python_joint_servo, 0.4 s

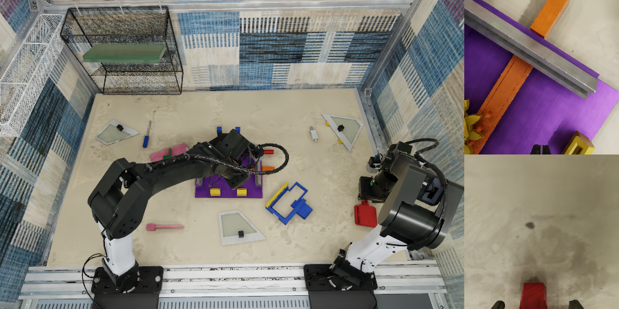R joints -31 97 53 -44 0 -20, 238 -446 24, 1 -2 -100, -19 -98 1, 41. L joints -46 110 77 -31 5 13, 304 -31 74, 22 -37 -90, -86 -51 0, 0. Camera -102 -11 898, 51 1 -86, -1 -100 -2
right.servo_j([-0.537, 1.685, 0.924, -0.775, -0.006, -0.341])
right.gripper.move(0.041)
left.servo_j([-0.803, 1.923, 1.346, -0.548, 0.092, 0.219])
left.gripper.move(0.000)

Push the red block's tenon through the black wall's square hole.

right.servo_j([-0.535, 1.714, 0.921, -0.766, -0.013, -0.338])
right.gripper.move(0.042)
